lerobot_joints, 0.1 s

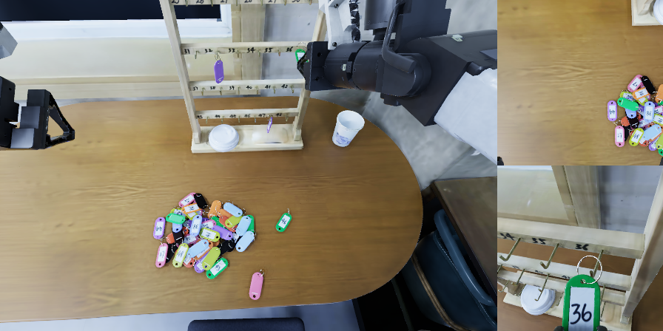R joints 12 86 79 -25 -8 5, 439 -109 291, 79 32 -52, 28 -95 -14, 20. L joints 13 76 98 -85 6 12, 269 273 310, 46 0 -89, 0 -100 0, 93. Camera 55 3 548, 56 -2 -83, -2 -100 1
{"right_j1.pos": 12.0, "right_j2.pos": 85.6, "right_j3.pos": 78.7, "right_j4.pos": -24.7, "right_j5.pos": -8.2, "right_j6.pos": 4.8, "right_grip.pos": 22, "left_j1.pos": 13.1, "left_j2.pos": 76.3, "left_j3.pos": 98.1, "left_j4.pos": -85.0, "left_j5.pos": 6.5, "left_j6.pos": 11.7, "left_grip.pos": 100}

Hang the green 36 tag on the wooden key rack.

{"right_j1.pos": 12.7, "right_j2.pos": 85.4, "right_j3.pos": 77.2, "right_j4.pos": -22.9, "right_j5.pos": -7.1, "right_j6.pos": 5.7, "right_grip.pos": 17, "left_j1.pos": 13.1, "left_j2.pos": 76.3, "left_j3.pos": 98.1, "left_j4.pos": -85.0, "left_j5.pos": 6.5, "left_j6.pos": 11.7, "left_grip.pos": 100}
